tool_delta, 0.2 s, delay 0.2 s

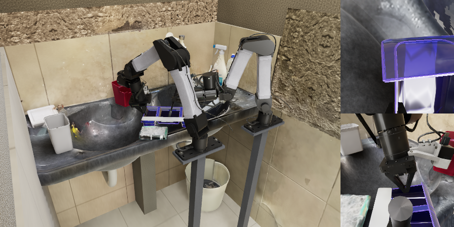R 19 535 1099, -98 17 8, 8 2 100, 8. L -128 623 1128, 18 96 19, 98 -16 -14, 2. Camera 663, 0 49 87, 100 0 0

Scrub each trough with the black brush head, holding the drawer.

R484453500511498496492 L500500500500500500498
